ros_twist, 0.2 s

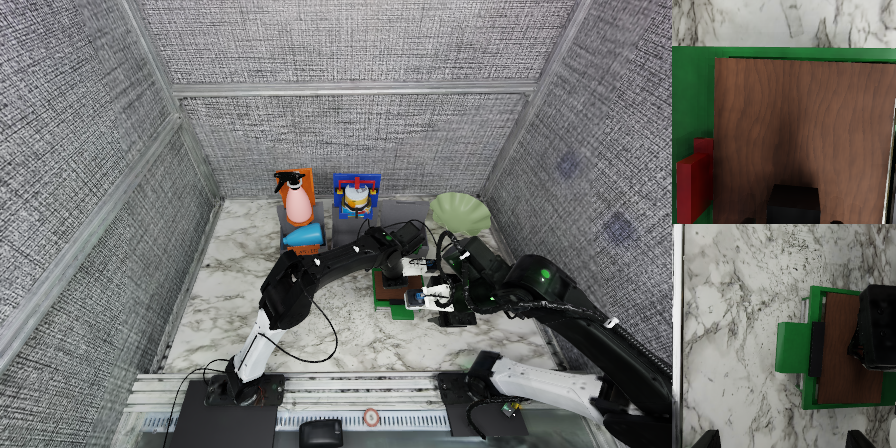R 123 -154 249, 24 38 -89, 96 3 27, 57. L 269 -122 112, 13 -32 -94, -99 1 -14, 33. Camera -156 56 856, 66 1 -75, -1 -100 -2

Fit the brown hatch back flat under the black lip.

right_twist: {linear: {x: 0.000, y: 0.000, z: 0.000}, angular: {x: 0.00, y: 0.00, z: 0.00}}
right_gripper: {position: 0.057}
left_twist: {linear: {x: -0.023, y: -0.001, z: -0.007}, angular: {x: 0.04, y: 0.07, z: -0.01}}
left_gripper: {position: 0.032}
